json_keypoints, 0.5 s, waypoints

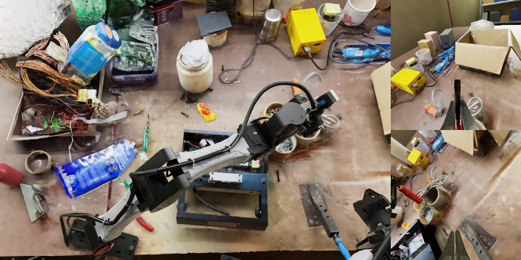R 270 -402 234, 77 1 -64, -39 -79 -48, 0. L 481 -263 228, 75 -63 -19, -66 -74 -15, 5. Camera 19 -42 1019, 35 10 -93, 27 -96 0
{"right": {"points": [177.5, -402.5, 310.9, 273.8, -393.8, 239.1, 266.1, -409.6, 229.6]}, "left": {"points": [391.3, -187.3, 250.6, 473.1, -272.5, 226.1, 489.7, -253.9, 230.0]}}

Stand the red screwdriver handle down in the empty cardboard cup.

{"right": {"points": [177.7, -402.3, 311.1, 273.8, -393.8, 239.1, 266.0, -409.6, 229.7]}, "left": {"points": [390.4, -221.9, 248.4, 467.7, -313.4, 236.2, 481.8, -299.8, 239.9]}}
